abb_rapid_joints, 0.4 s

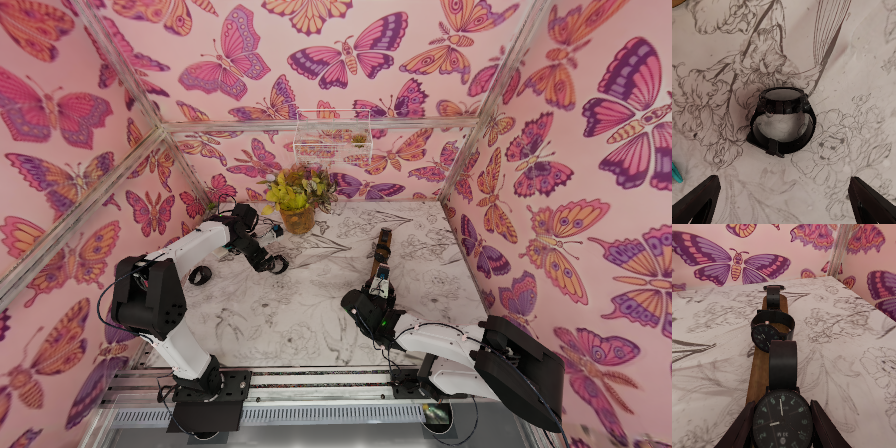R joints 54 75 24 0 64 46, 265 -194 123, 89 -31 -34, -32 -95 3, 40. L joints -10 105 79 -54 12 41, 366 207 100, 14 -24 -96, -79 -61 4, 94. Camera -53 -51 798, 64 0 -77, -1 -100 -1
T_ROB_R: MoveAbsJ [53.8,75.4,24.4,0.1,64.5,45.6], vmax, fine, tool0;
T_ROB_R: g_MoveTo 40.3;
T_ROB_L: MoveAbsJ [-10.4,105.5,79.3,-53.6,11.5,41.1], vmax, fine, tool0;
T_ROB_L: g_MoveTo 94.5;

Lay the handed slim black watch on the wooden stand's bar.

T_ROB_R: MoveAbsJ [53.6,75.0,23.9,5.3,63.4,41.0], vmax, fine, tool0;
T_ROB_R: g_MoveTo 29.8;
T_ROB_L: MoveAbsJ [-10.2,105.4,77.6,-49.6,13.5,45.0], vmax, fine, tool0;
T_ROB_L: g_MoveTo 95.4;
